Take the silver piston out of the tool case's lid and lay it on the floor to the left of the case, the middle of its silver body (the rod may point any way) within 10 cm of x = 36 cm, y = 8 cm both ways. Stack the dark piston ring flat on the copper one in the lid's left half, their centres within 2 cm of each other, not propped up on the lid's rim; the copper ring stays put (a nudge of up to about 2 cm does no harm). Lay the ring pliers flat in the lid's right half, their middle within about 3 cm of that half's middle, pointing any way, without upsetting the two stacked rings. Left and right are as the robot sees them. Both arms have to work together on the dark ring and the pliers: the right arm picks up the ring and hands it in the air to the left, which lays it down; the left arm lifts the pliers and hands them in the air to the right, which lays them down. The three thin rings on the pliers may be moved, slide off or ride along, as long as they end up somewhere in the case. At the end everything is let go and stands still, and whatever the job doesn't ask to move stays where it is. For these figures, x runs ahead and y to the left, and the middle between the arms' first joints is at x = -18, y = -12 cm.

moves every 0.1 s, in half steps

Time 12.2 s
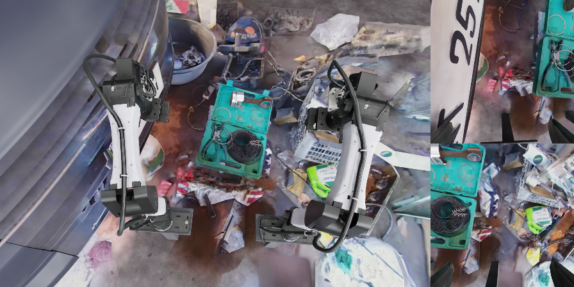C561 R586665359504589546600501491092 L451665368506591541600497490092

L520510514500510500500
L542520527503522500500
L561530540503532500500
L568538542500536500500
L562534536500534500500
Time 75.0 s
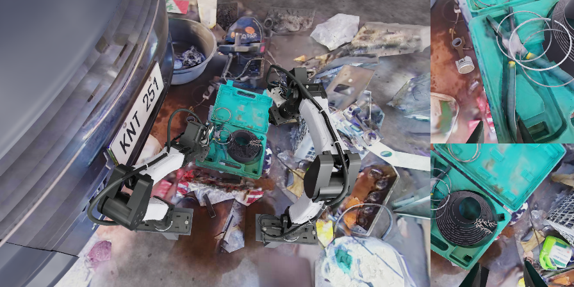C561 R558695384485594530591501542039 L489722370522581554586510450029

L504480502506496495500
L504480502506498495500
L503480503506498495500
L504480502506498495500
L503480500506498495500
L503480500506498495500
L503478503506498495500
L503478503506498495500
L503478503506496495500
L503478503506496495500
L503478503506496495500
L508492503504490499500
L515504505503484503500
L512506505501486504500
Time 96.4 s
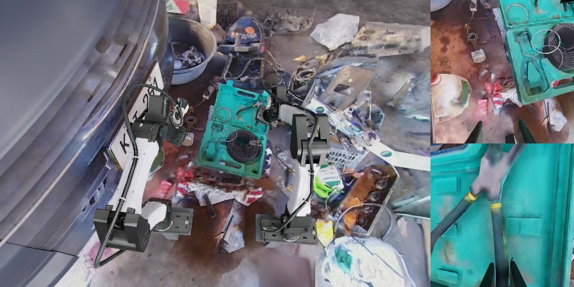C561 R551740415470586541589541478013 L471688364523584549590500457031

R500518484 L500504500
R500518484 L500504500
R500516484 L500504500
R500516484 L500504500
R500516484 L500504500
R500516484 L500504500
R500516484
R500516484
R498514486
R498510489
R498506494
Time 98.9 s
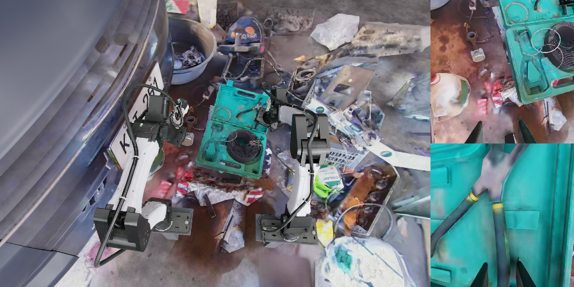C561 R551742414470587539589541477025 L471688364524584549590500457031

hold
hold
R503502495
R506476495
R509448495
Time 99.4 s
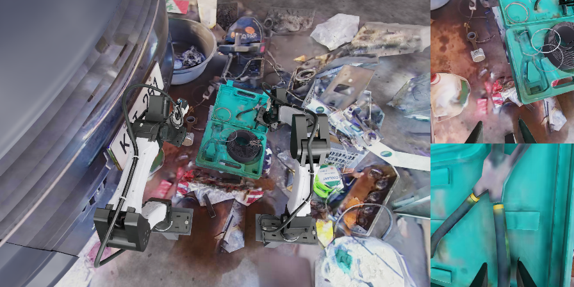C561 R551742413470588538589540477026 L471688364524584549590500457031

R512412487503502497540
R513376491513500497540
R514354488524500498540
R516354476527500498527
R514382461521500497516
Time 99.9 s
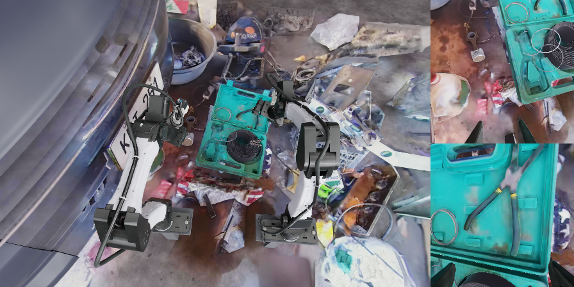C561 R553722408470585544589541480090 L471688364524584549590500457031

R513412454516500497500
R510450468509500498500
R509474479
R508490491
R508492491
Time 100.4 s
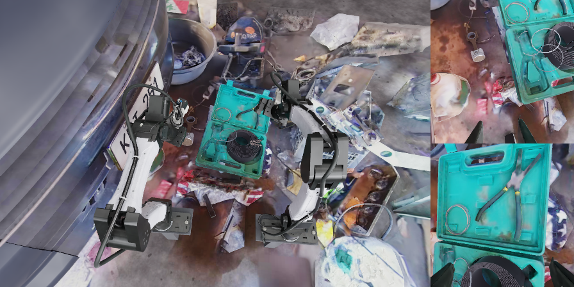C561 R553714404471583548589542482091 L471688364524584549590500457031

R506490492
R505490493
R505490493
R505490493
R505490493
R505490493
R505490493
R506490495
R506490495
R505490496
R503488495
R503488495
R503488495
R503488495
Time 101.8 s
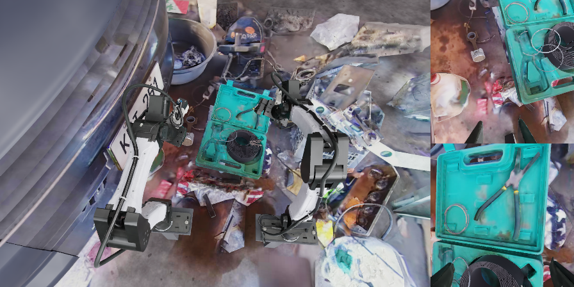C561 R554714403471583547589542482091 L471688364524584549590500457031

R503488495
R503490497
R503494500
hold
hold
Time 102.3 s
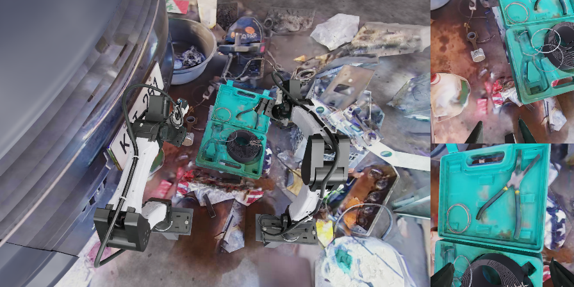C561 R554713403471583548589542482091 L471688364524584549590500457031

done
